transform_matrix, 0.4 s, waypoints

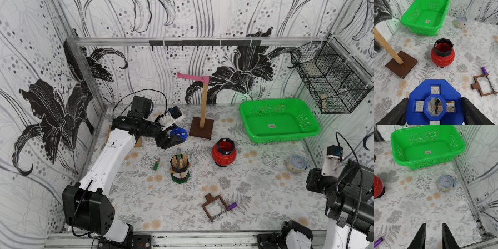R 160 -362 282, 72 -20 -67, -26 -97 1, 23. L 329 104 281, 27 -75 -60, -95 -32 -2, 66. Camera -143 68 919, 63 0 -78, -1 -100 0
right matrix: 0.644 -0.259 0.719 0.160 -0.168 -0.966 -0.198 -0.362 0.746 0.006 -0.666 0.282; gripper: 0.023
left matrix: 0.181 -0.947 0.265 0.329 -0.573 -0.321 -0.754 0.104 0.799 -0.015 -0.600 0.281; gripper: 0.066

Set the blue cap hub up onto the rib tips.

right matrix: 0.638 -0.266 0.722 0.159 -0.174 -0.964 -0.202 -0.361 0.750 0.003 -0.662 0.281
left matrix: 0.157 -0.961 0.229 0.292 -0.566 -0.277 -0.776 0.105 0.809 -0.008 -0.587 0.273; gripper: 0.060
